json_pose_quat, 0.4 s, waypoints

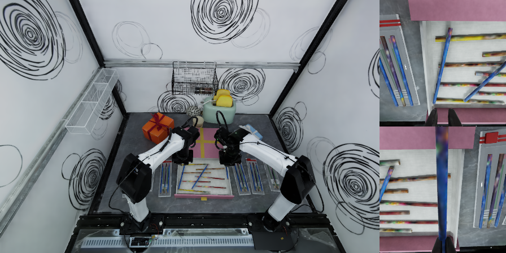R 251 -116 131, -1 -1 -100, -3 -100 1, 6. L 258 116 130, -1 0 -100, -3 -100 0, 11. Camera -117 97 884, 64 -2 -77, -1 -100 2
{"right": {"position": [0.251, -0.116, 0.131], "rotation": [0.003, 1.000, -0.016, -0.004], "gripper": 0.006}, "left": {"position": [0.258, 0.116, 0.130], "rotation": [0.002, -1.000, 0.015, 0.004], "gripper": 0.011}}

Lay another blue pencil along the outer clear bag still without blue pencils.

{"right": {"position": [0.247, -0.257, 0.116], "rotation": [0.001, 1.000, -0.024, -0.007], "gripper": 0.000}, "left": {"position": [0.263, 0.116, 0.075], "rotation": [0.001, -0.994, 0.110, 0.002], "gripper": 0.016}}
